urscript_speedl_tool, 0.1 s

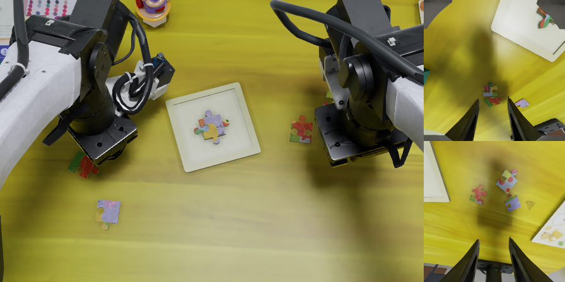R 159 775 240, 0 100 0, 96 0 29, 45. L -155 813 264, 0 100 -4, 64 -3 -77, 45. Camera 853, -1 95 31, 100 2 0

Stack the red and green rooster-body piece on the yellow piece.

speedl(in_tool([0.000, 0.000, 0.000, 0.00, 0.00, 0.00]), a=5) # right
rq_move(126) # right
speedl(in_tool([-0.001, 0.002, 0.027, -0.03, 0.00, 0.00]), a=5) # left
rq_move(128) # left
